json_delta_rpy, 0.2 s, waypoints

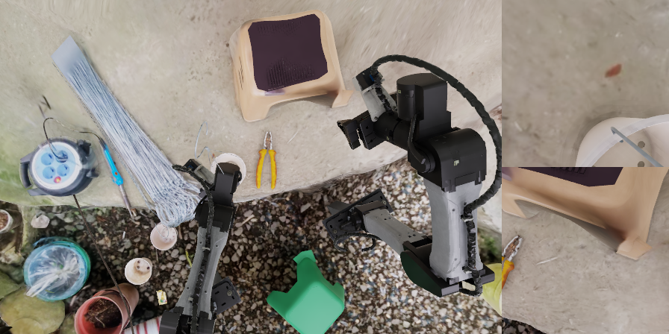R 274 -319 323, 48 1 -88, 1 -100 -1, 93. L 325 40 66, 42 -5 -91, 26 -95 17, 46. Camera 274 -43 982, 3 -2 -100, -50 -86 0

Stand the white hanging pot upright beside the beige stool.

{"left": {"position": {"x": -1.1, "y": 3.5, "z": -15.6}, "rotation": {"roll": 0.3, "pitch": 1.7, "yaw": -1.0}, "grip": 0.48}}
